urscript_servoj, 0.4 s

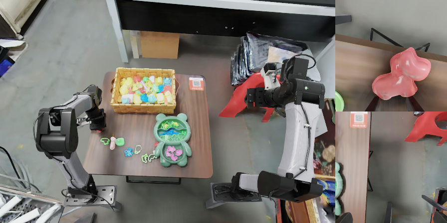R joints -13 77 99 -83 -6 -11, 280 -355 314, 48 0 -88, -2 -100 -1, 92. L joints -1 108 67 -50 1 -100, 321 305 14, -2 -1 -100, 99 15 -2, 30. Camera -120 9 933, 49 -3 -87, -3 -100 2
servoj([-0.2320, 1.3360, 1.7234, -1.4511, -0.1035, -0.1870]) # right
rq_move(1) # right
servoj([-0.0223, 1.8849, 1.1678, -0.8656, 0.0223, -1.7507]) # left
rq_move(172) # left

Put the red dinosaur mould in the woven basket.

rq_move(0) # right
servoj([0.0196, 1.8653, 1.1458, -0.8461, 0.0213, -1.6927]) # left
rq_move(173) # left
